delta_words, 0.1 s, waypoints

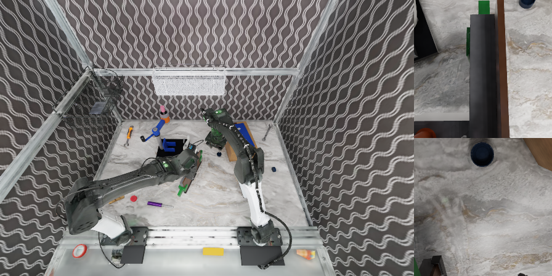R 51 730 497, 0 100 0, 88 0 -47, 46. L -77 719 382, 22 80 56, 92 1 -38, 22. Camera 883, 0 79 62, 100 -1 0

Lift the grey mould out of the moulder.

R right 0 tipaway 0 close 1 L right 20 down 6 near 53 cw 4 tipright 1 close 11
